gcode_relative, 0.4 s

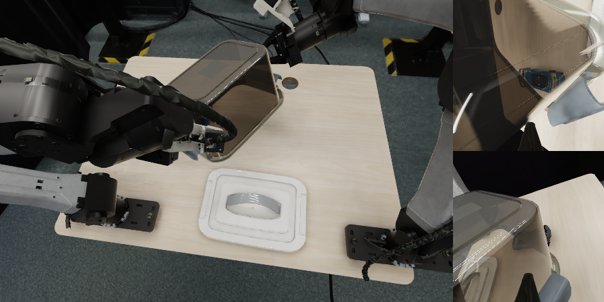R 337 14 181, -25 87 -42, 92 7 -39, 0. L 145 144 189, 64 -16 -75, -76 6 -65, 0. Camera -81 1 556, 44 12 -89, 13 -99 -6

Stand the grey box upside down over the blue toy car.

T1 G91 G1 X3.8 Y34.3 Z-6.6 A5.7 B-3.5 C5.0 S0.0
T2 G91 G1 X-5.7 Y13.9 Z-8.7 A6.7 B-2.6 C5.3 S0.0
